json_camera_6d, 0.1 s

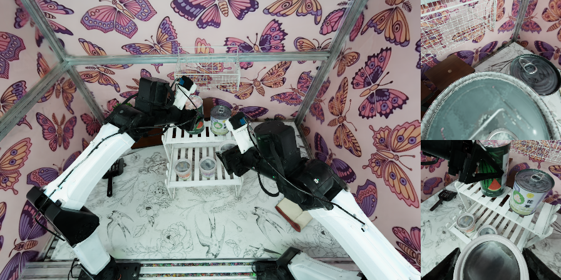R 54 25 539, -52 -20 83, 79 -47 39, 70. L -59 -96 643, 59 -18 79, 74 51 -44, 73. Camera 802, -1 -64 -77
{"right": {"position": [0.054, 0.025, 0.539], "rotation": [-0.313, -0.857, -0.409, 0.791, -0.474, 0.386], "gripper": 0.070}, "left": {"position": [-0.059, -0.096, 0.643], "rotation": [0.324, -0.842, -0.431, 0.742, 0.509, -0.436], "gripper": 0.073}}

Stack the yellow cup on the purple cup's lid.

{"right": {"position": [0.054, 0.025, 0.539], "rotation": [-0.314, -0.857, -0.409, 0.790, -0.475, 0.387], "gripper": 0.065}, "left": {"position": [-0.059, -0.095, 0.645], "rotation": [0.326, -0.843, -0.427, 0.743, 0.508, -0.435], "gripper": 0.068}}
